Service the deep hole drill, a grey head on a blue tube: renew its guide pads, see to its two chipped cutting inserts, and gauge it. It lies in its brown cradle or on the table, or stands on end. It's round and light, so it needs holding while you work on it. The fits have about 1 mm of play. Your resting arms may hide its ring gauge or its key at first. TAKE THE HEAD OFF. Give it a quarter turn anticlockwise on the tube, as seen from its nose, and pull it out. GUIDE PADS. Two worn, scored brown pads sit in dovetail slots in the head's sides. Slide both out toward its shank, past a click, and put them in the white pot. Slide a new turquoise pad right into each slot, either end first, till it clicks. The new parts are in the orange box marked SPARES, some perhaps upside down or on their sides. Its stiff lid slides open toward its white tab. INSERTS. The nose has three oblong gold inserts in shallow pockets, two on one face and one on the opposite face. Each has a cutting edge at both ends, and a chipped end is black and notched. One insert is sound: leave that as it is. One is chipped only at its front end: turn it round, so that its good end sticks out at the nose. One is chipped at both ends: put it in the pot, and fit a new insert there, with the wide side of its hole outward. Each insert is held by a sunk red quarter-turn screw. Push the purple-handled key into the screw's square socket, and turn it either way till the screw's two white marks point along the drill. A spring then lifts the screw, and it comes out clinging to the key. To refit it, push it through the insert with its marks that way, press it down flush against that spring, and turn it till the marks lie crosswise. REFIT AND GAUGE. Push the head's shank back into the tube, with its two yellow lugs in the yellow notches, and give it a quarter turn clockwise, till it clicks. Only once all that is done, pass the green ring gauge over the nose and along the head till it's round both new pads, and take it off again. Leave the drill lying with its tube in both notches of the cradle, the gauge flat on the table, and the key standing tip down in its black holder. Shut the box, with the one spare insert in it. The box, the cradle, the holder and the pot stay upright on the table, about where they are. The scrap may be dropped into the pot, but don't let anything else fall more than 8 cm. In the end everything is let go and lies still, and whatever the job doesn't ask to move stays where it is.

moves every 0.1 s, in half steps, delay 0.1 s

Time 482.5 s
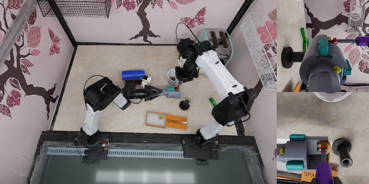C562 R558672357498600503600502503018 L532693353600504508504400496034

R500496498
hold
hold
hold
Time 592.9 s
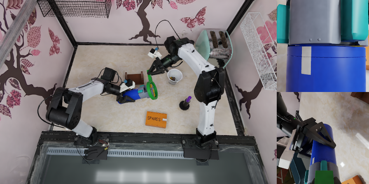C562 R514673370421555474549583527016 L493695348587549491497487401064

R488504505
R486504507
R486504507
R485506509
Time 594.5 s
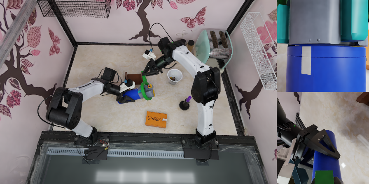C562 R506676370421555473549583526016 L493696348586550491498487401064

R478518503
R482516503
R486518503
R484518503
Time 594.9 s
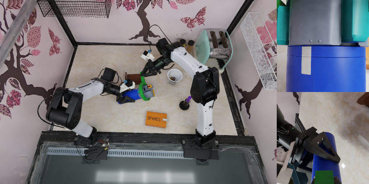C562 R504677370421555474549583526016 L493696348586550491498486401064

R484516501
R486514501
R490514501
R496512502
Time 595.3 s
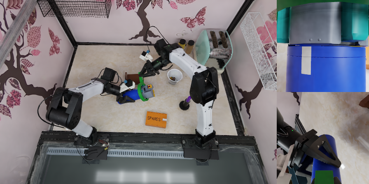C562 R502678370421555474549583527016 L493696348586550491498486401064

R498512502
R498510502
R500510502
R500510500
R500508500
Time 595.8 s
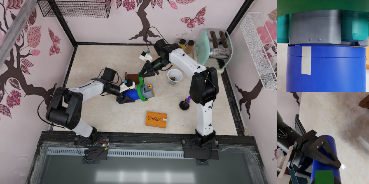C562 R502679370421555474549583526016 L493696348586550491498487401064

R500508500
R500506500
R500506500
R502504500
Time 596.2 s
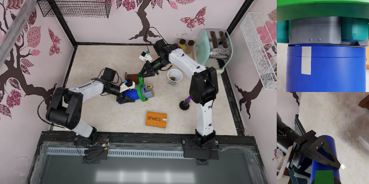C562 R501679370421555474549583526016 L493696348586550491498487401064

R502504500
hold
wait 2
R510492505502502498490
R518484507504502500490
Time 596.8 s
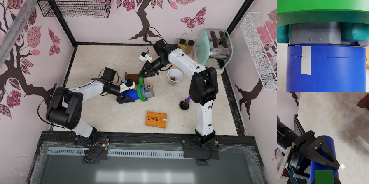C562 R501680370421555474549583526016 L493696348586550491498487401064

R520482505
R522480501
R526476500
R530472500
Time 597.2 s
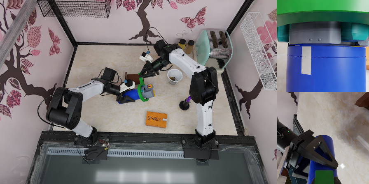C562 R502680370421556474550583526016 L493695348587549491497487401064

R536460500508500503490
R540448505512500505490
R548442507514500505490
R554436508516498505490
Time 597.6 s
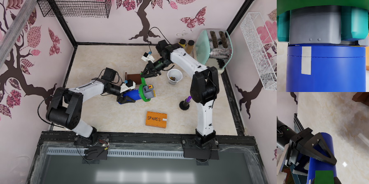C562 R505680370421555473551583522016 L494695347587549490497487401064

R562430506518498505490
R568426504518498505490
R573422495518498503490
R575418487518498503490
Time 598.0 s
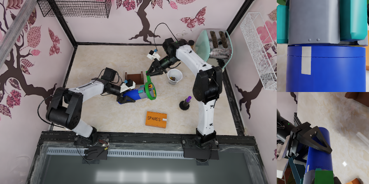C562 R514677371421556473551583522016 L494695347587549491497487401064

R577430463518498499490 L501502508500500504490
R576446445518498495490 L501502520499500508490
R566462436514498493490 L500504524501500510490
R563474432515498491490 L501514542501498520490
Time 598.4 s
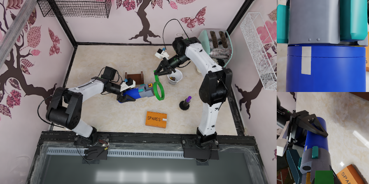C562 R525671367423558476553581524016 L495693349587549492497489401064

R562484436517500489490 L496530554498496530490
R569490432519502487490 L494538568498494538490
R551482455521502489490 L491540549498496534490
R553484459523500489490 L489542549498496538490
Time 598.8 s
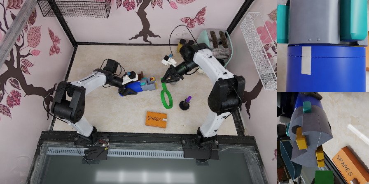C562 R534672355427564476559577525016 L497691359584554494498492400064

R557492460521500487490 L488546555497494542490
R570502446519502483490 L489546571499494546490
R555496460517502487490 L486544555499494540490
R555494460519500485490 L485544551499494542490
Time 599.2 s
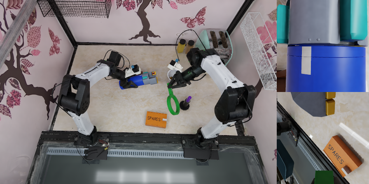C562 R542673348431570481565571527016 L497692371577564497502494400064

R561500458517498483490 L484546553497496544490
R574508447515500481490 L487544569499496548490
R559502458513500485490 L486544553499496542490
R559504456511498483490 L481546541499496540490
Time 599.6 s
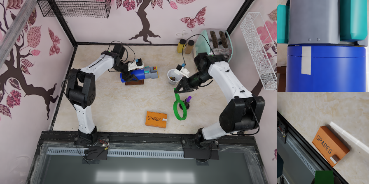C562 R551675341437576486571564530016 L498692383568573501505497400064

R565508456511498481490 L480550533497496542490
R578516447510498477490 L483550545497496544490
R561508456509498481490 L484548535500498538490
R563510460507496478490 L479550519498498532490
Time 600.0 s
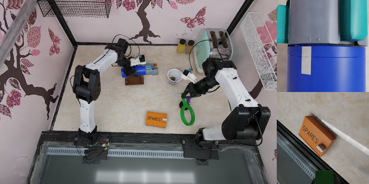C562 R560679336444582489577557530016 L499694391560580503507499400064

R569516462508496476490 L476552502496498528490
R583522457506496472490 L480554505496498526490
R564514464505494478490 L482548507498500524490
R566516466504492474490 L485538509501500522490
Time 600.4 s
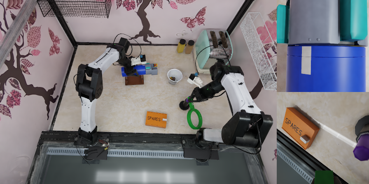C562 R569682332451587493582549530016 L498697393556583503508498400064

R581528459498490468490 L487528509503500518490
R599538454495492460490 L491522511505500516490
R581530451490490463490 L491524507505500516490
R577530455486488465490 L489526507503500516490
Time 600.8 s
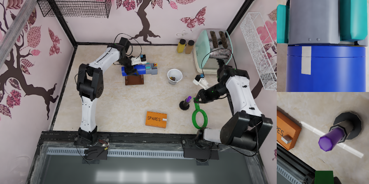C562 R579686333459591498587540530016 L498697394555583504508499400064

R576532465484490467490 L490528505503500516490
R584538475484494469490 L490528505503500516490
R571532485488494475490 L488528505503500518490
R572534503494494474490 L486534501501500518490
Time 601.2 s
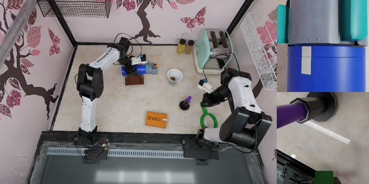C562 R590692329473596490591529530016 L498697394555584504508499400064

R575534517496492472490 L486538495499500518490
R585542526496494470490 L483538489495500516490
R567530520498494476490 L483532491495498512490
R568524533500496474490 L485530491495498512490
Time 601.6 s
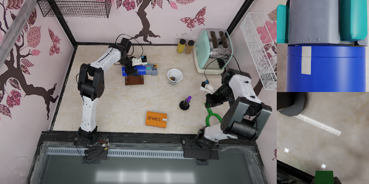C562 R599699331483597485593521530016 L498699395552585504507500400064

R571520543500494472490 L485530489495498512490
R581524555500496470490 L485530491495498512490
R571516551502496474490 L485530489495498512490
R569516553502498474490 L485530489495498512490
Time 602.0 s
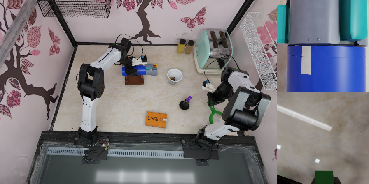C562 R607705337493598481594513531016 L498700394552586504507500400064

R567518552500498476490 L487526491495498510490
R565520554498498476490 L490516495498500506490
R553514544499500480490 L494508498
R544510535501500482490 L498502498
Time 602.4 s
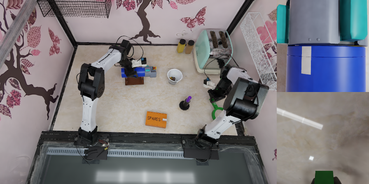C562 R614711344500598479594507532016 L496703393548588503508499400064

R538508529501500484490
R534508526501500486490
R530506524501500488490
R523502516501500490490
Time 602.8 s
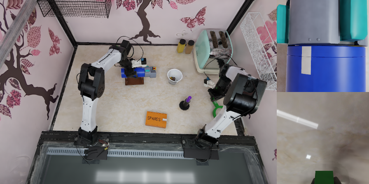C562 R617715347504597478595503532016 L496703393548588503508499400064

R518500507501500492490
R514500501499500492490
R512500497498500494490
R506498498496500494490
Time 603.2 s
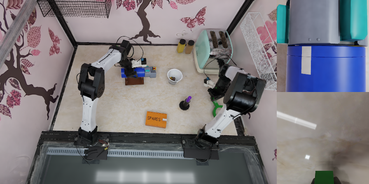C562 R618716348506597478595502532016 L496703393548588503507499400064

R500496498496498494490
R502496498496498494490
R506494496
R510494495
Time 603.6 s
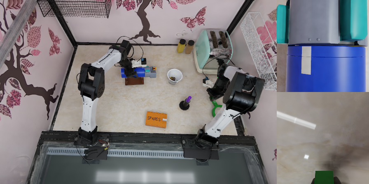C562 R617717349506597478594501534016 L496703393548588503507499400064

R511494493
R511494493
R511494493
R508494495
R506496494
